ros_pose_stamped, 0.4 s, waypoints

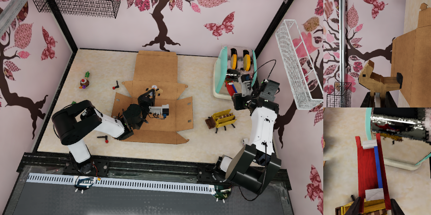R 314 -369 181, 68 16 -72, 23 -97 0, 36. L 325 21 171, 94 -35 0, 0 0 -100, 17. Camera -184 -35 915, 50 1 -87, 6 -100 2
right_pose: {position: {x: 0.3141, y: -0.3687, z: 0.1807}, orientation: {x: -0.920, y: -0.107, z: -0.374, w: 0.041}}
right_gripper: {position: 0.0359}
left_pose: {position: {x: 0.3246, y: 0.0213, z: 0.1708}, orientation: {x: -0.402, y: 0.581, z: -0.581, w: 0.404}}
left_gripper: {position: 0.0166}

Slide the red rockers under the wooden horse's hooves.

right_pose: {position: {x: 0.3521, y: -0.2166, z: 0.2170}, orientation: {x: -0.860, y: -0.344, z: -0.350, w: 0.141}}
right_gripper: {position: 0.0310}
left_pose: {position: {x: 0.3245, y: 0.0213, z: 0.1710}, orientation: {x: -0.402, y: 0.581, z: -0.582, w: 0.404}}
left_gripper: {position: 0.0090}
